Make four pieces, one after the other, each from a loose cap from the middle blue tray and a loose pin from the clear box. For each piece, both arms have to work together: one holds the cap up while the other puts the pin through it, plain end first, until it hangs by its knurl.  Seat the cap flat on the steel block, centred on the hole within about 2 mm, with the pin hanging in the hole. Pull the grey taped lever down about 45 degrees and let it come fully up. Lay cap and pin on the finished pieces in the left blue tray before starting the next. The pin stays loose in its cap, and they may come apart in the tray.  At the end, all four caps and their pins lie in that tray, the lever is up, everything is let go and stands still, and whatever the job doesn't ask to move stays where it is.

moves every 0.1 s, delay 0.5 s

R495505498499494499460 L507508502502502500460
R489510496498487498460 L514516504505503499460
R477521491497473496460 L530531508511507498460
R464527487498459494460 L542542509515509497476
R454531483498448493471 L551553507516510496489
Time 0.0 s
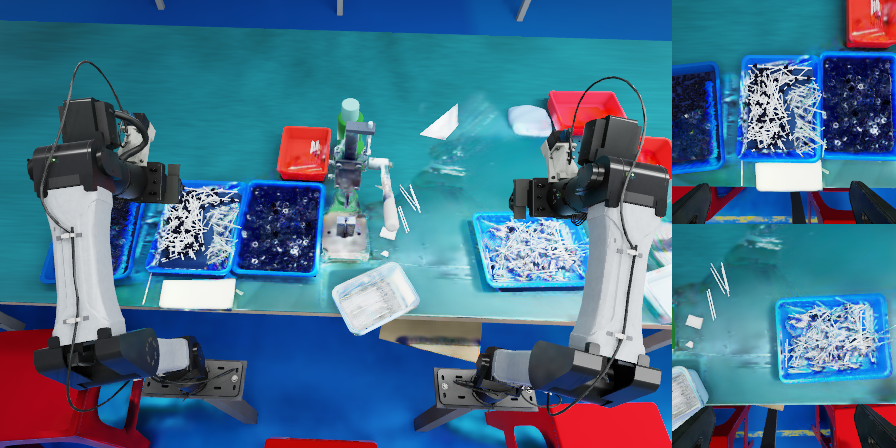C559 R595658357501587549600501496092 L417656365501587550600501496092

R451532482498443493490 L553559507516510495500
R451534482498440493500 L553563508515510494500
R451535483497439494500 L552564508515510495500
R451536482497438494500 L550565508514509495500
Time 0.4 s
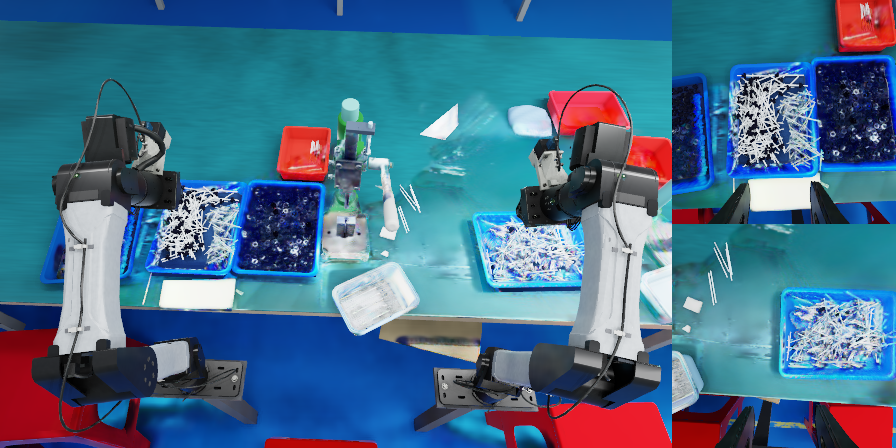C559 R591666355495591542599498515022 L426667369507580559599502487030

R451537483497439494500 L548565508513508496500
R452540482496439494500 L537562509509506497500
R454540481495440494500 L527561509504504499500
R454539482496444495500 L514545508
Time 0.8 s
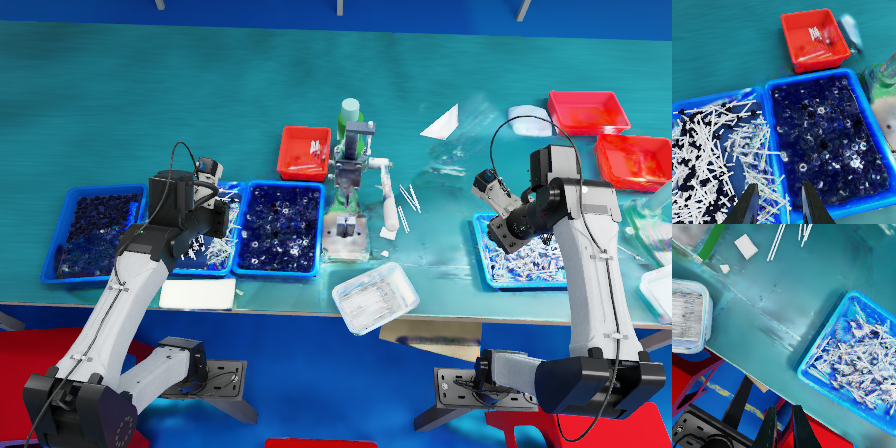C559 R573681348480595524568496573012 L448690373525561575595501468030

R454540484496448494500 L507532507
R454540487498458494500 L502513504
R454540490500467493500 L502504502
R457536492501477494500 L502499501
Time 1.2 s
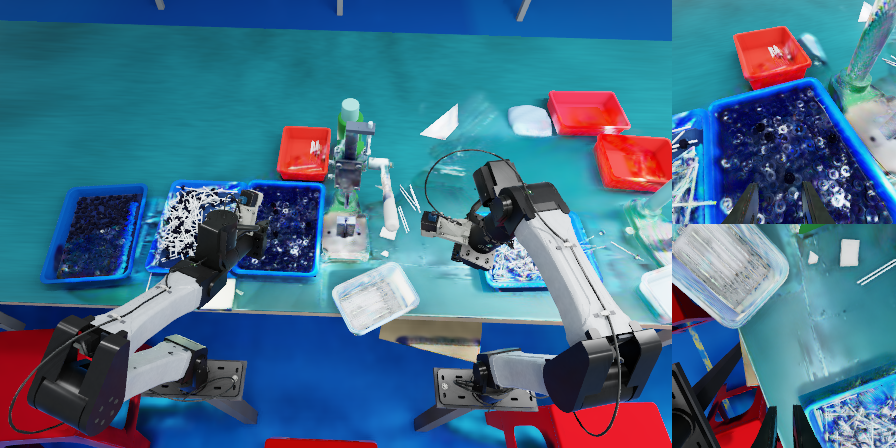C559 R559693344478597506519499598012 L461707377534548581592501460030

R460533493502483493500 L502499501
R473524495501490495500 L502499501
R483516497501495496500 L502499501
R492507500
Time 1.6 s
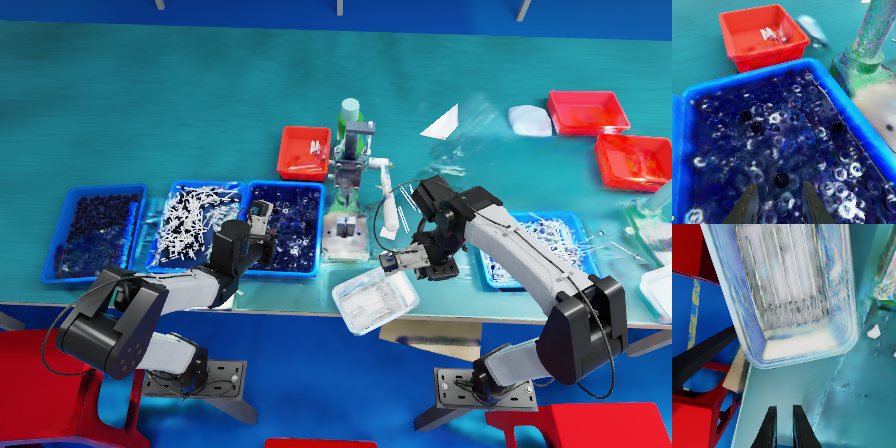C559 R542706341484598493470502595012 L462716378534551580592502460030

R495503501
R497501501
R497501501
R497501500
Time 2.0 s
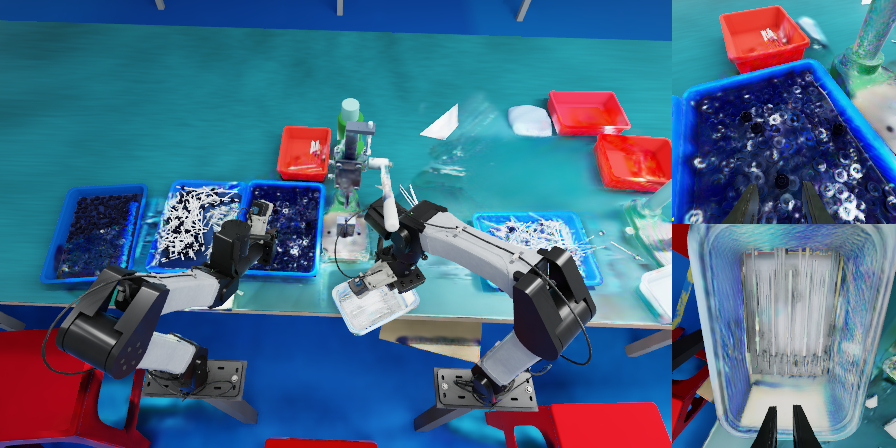C559 R531715339491599491455504589012 L463715378534550580592502460030

R497501500
R497501500
R498500500
hold
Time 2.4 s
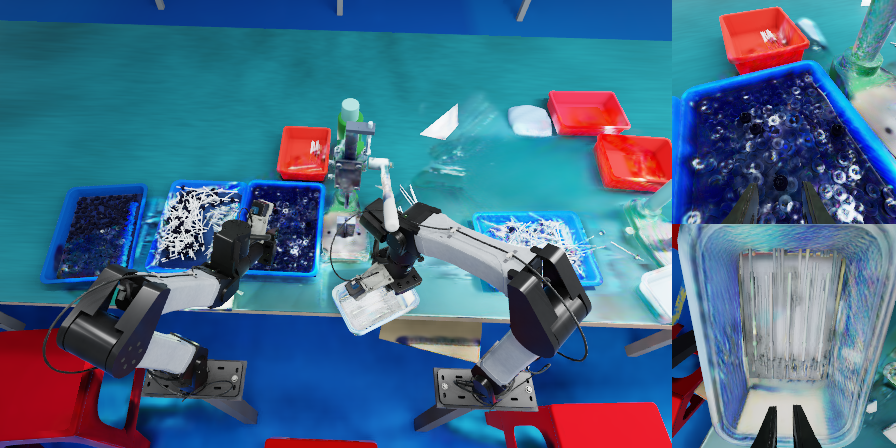C559 R531716339492599492455503589012 L463715378534550580592501460030

hold
hold
hold
hold
hold
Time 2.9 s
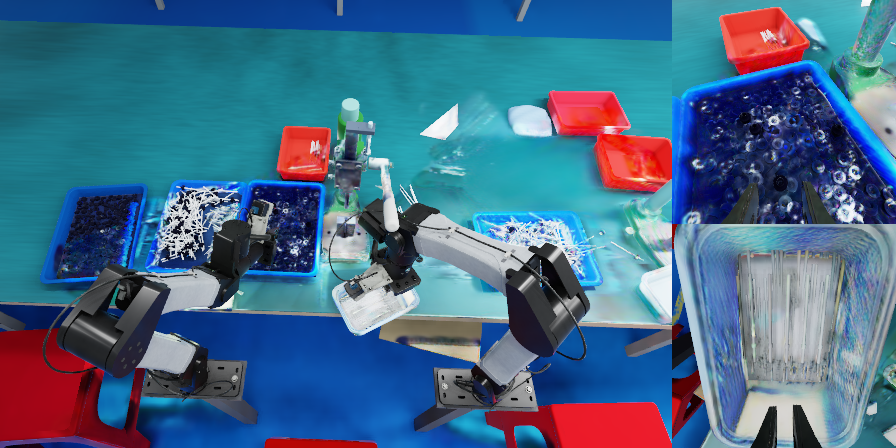C559 R530716339492599492455504589012 L463715378534550580592501460030

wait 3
R498503500 L501501503
R497507500 L502503506
R496517498500501500500 L503509510
R498526496 L504512514
R503532492497503497500 L503515512
R506532490496503497500 L502514510
R507524491497502497500 L501506507
R507516492497501497500 L500502505
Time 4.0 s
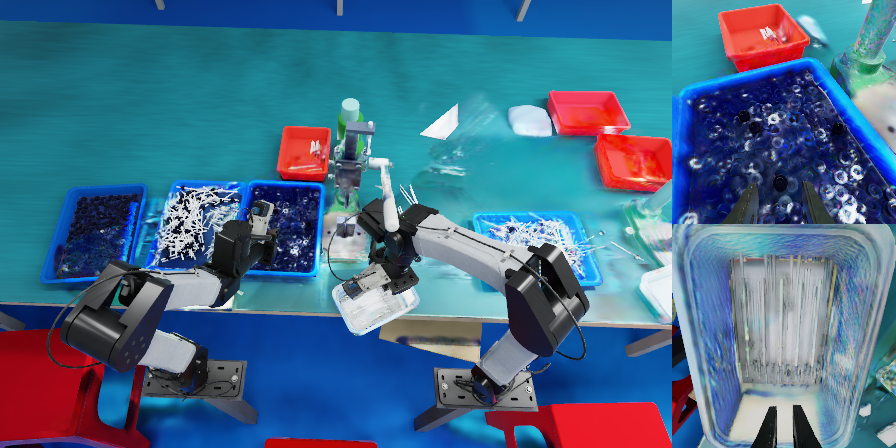C559 R527718341489599495454499589012 L463718380534550580592501460030

R507510493498501498500 L499497504
R506508494 L499496504
R507508493498501498500 L500496504
R507507494498500498500 L500496504
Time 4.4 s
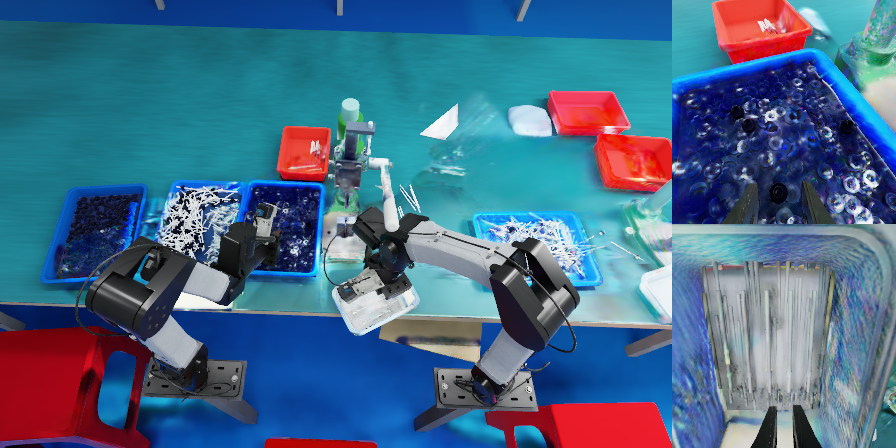C559 R527725340490599495456500590012 L464724381534550580592501460030

R507506493498500498500 L500496504
R505504495 L500496504
R503502497 L501496504
L500496504
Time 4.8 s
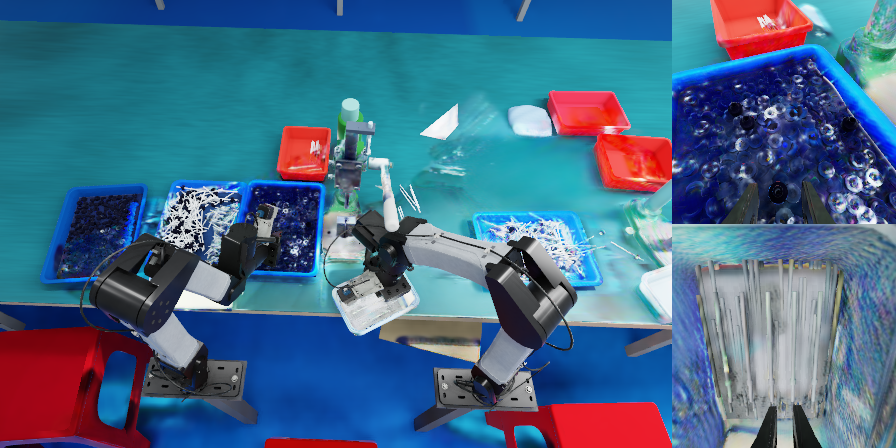C559 R526726340490599495457500590012 L464724381534550580592501460030

L500497503
L500498502
hold
hold
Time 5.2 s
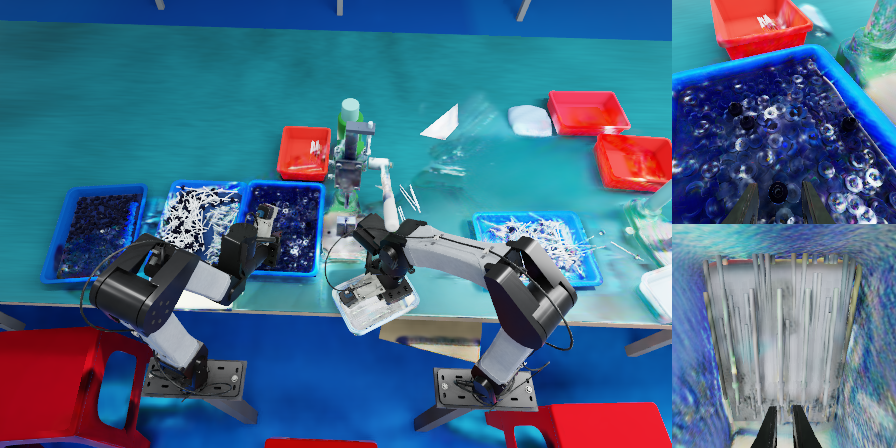C559 R528728339491599493457502590012 L464724381534550580592501460030

hold
hold
R500500500 L499501500
R500501500 L498502500
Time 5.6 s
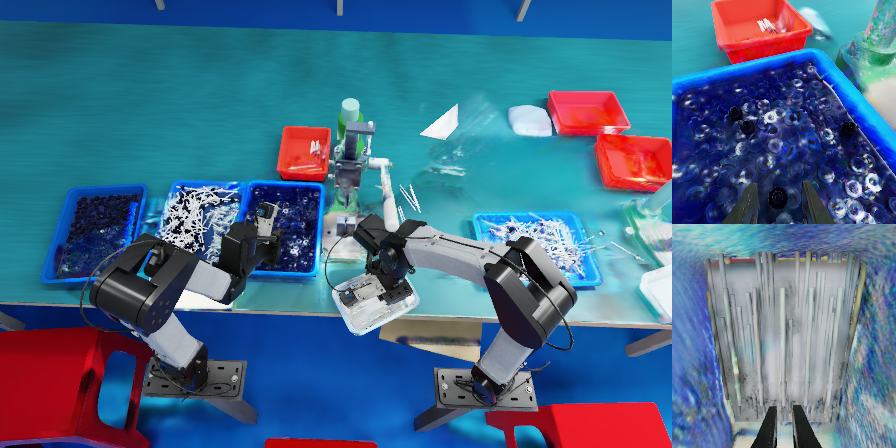C559 R528728339491599493457503590012 L465723382534549580592501460030

R500504499 L498505500
R499506500 L499508500
R499508500 L499512499
R498510500 L499514498
R499509499 L499514497
R500508499 L499513495
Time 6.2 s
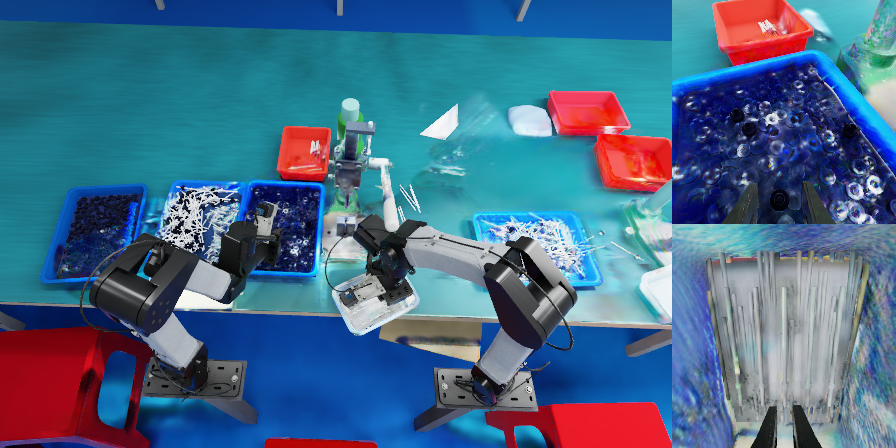C559 R528728338492599493457503590012 L464723383533549580592501461030

R500506499 L499509495
R500505500 L499508494
R500504500 L499506494
R500504500 L499506494
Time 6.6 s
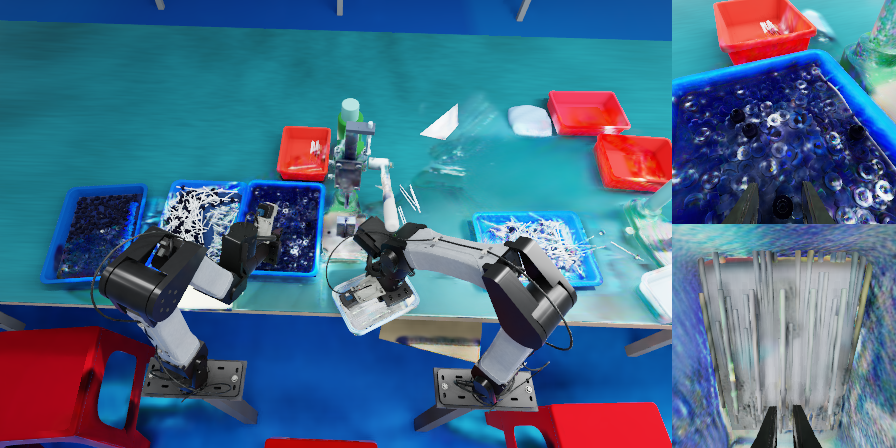C559 R528730338491599494457502590012 L464725384533548581592502461030

R500503500 L499506494
L499506494
L499506494
L499506494
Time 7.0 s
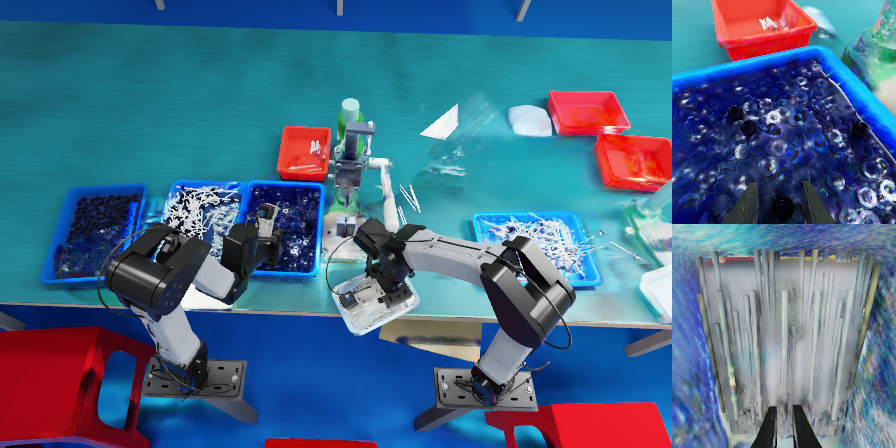C559 R528731338491599494456502590012 L464726384533548581592502461030

L499505496
L499502498
L500502499
L500502499
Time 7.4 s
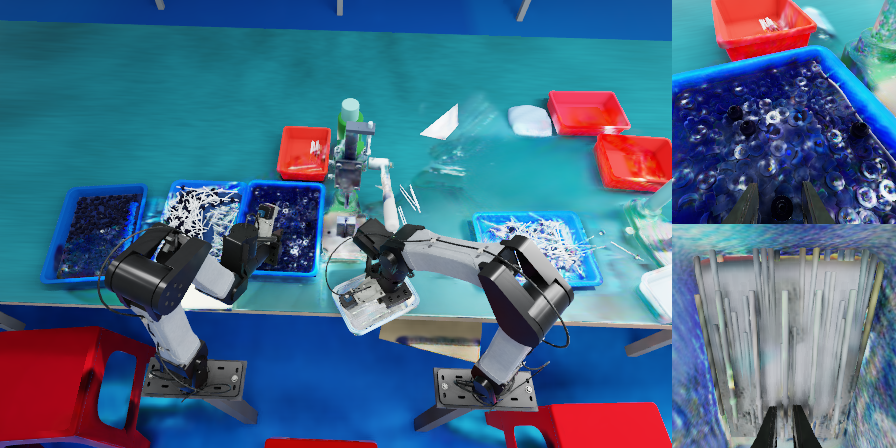C559 R528731338491599493457502590012 L464726383534548581592501461030

L499502499
hold
hold
hold
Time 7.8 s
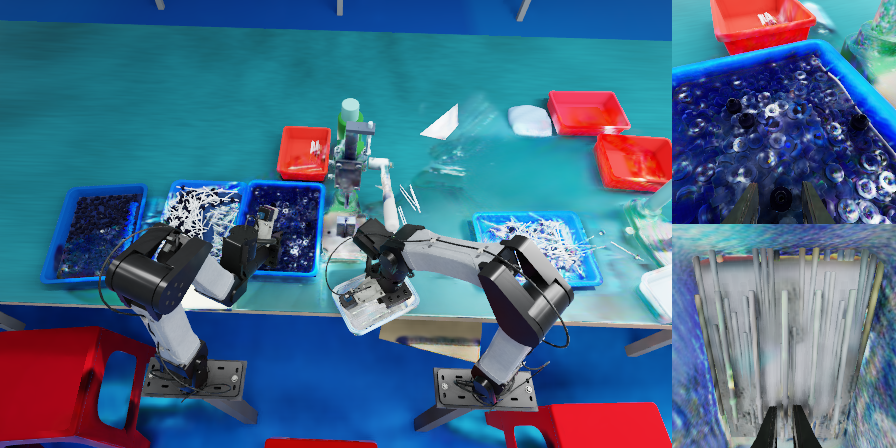C559 R528731338491599493457502590012 L464727383534549580592501461030

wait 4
R500501500499500499488 L500501499499500501470
R500501500499500499488 L500501499499500501470
R500500500500500500500 L500500500500500500488
L500500500500500500488
L500500500500500500488
hold
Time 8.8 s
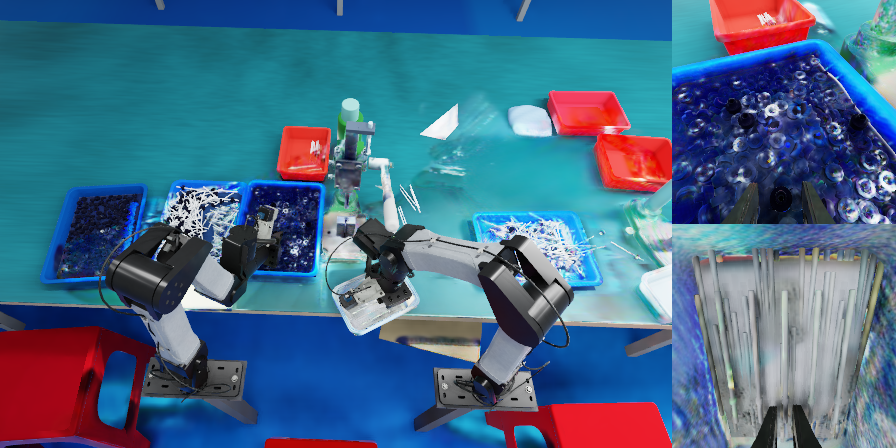C559 R528731338491599494457502590002 L464727383534549580592502460012

R501494500 L500495500
R501488500 L500489500
R503472501 L500476501
R503456504 L501466503
R497449510504500504499 L503462507505500498490
R493447513506500507499 L505459514509500497490
R495461512506500506499 L506464516509500496490
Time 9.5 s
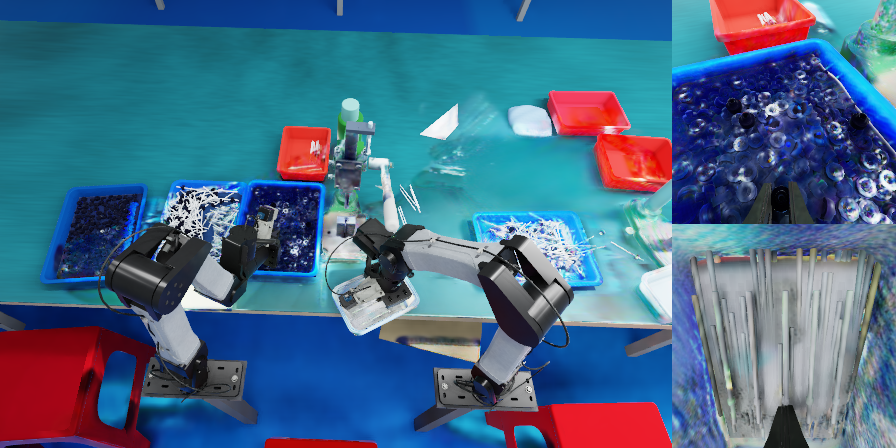C559 R528731338491599493457502590002 L464727382534551579592502460013

R496473510505499505499 L506470515508500497490
R498480508504499504499 L506474515508500497490
R499481507504500504499 L506474515508500497490
R498481508504500504499 L506474515508500497490
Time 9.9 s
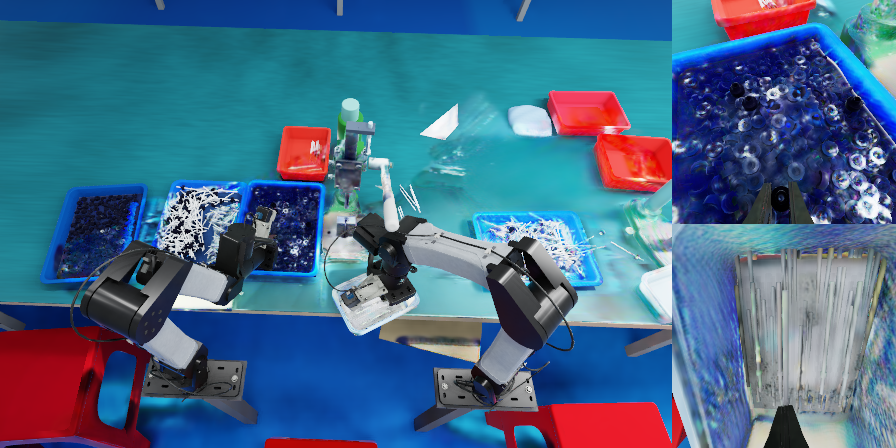C559 R530722337495599489457508590002 L462724379532556576592502460013

R498481508504500504499 L506474515509500497490
R498484507504500504499 L504478511507500497490
R499490504503499503499 L503487506504500498490
R500496501 L501492504
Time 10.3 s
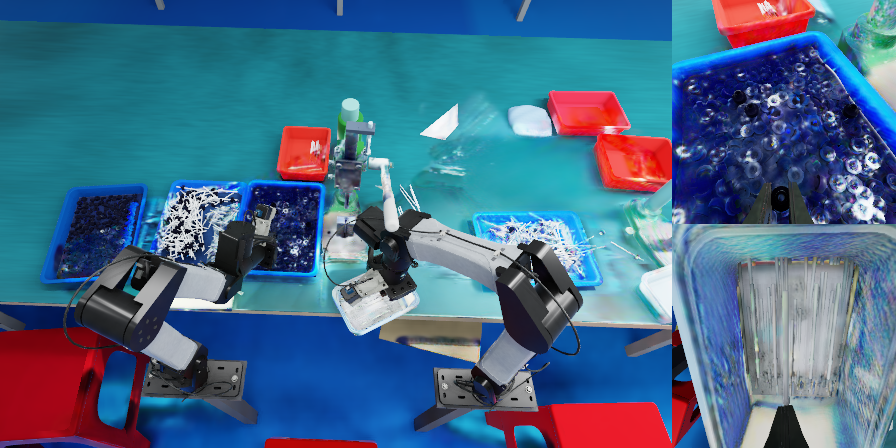C559 R529720337494599490457506590002 L462723379532556576592502460013

L501497502
hold
hold
hold
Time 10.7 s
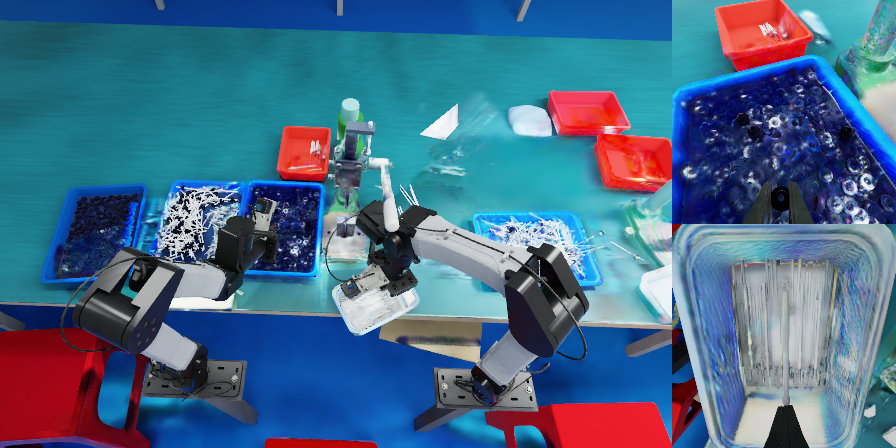C559 R529716339491599494457501590002 L464718382534550580592502460013

R502498501498506503499 L505491496504504502490
R503497502496511506499 L509483492507509504490
R506494503492523514499 L519471485512518508490
R508493500488533521499 L528469477515525513490
R510494498484541526499 L536480475514528516490
R508494495480544528499 L540493476512528517490
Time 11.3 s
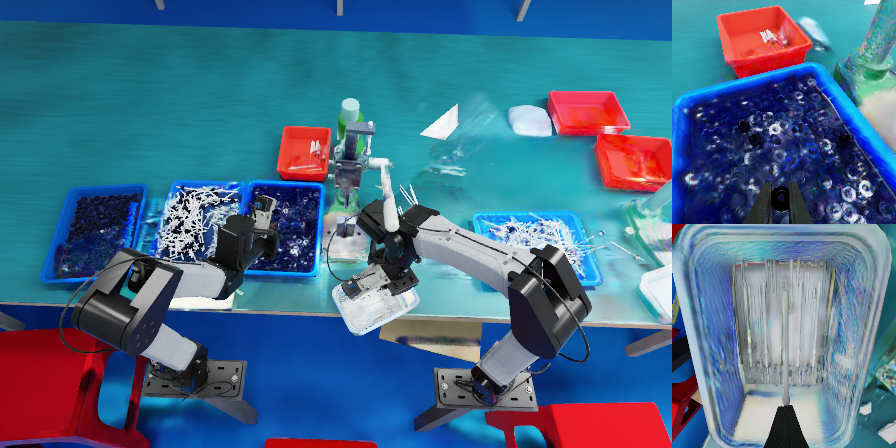C559 R529715339490599494457501590002 L464716383534549580592502460013

R505494493477545529499 L541505479509525517490
R502493492474545530499 L541505482510524515490
R496489489466544525499 L542504485511522513490
R490485486458542521499 L541504486511522513490
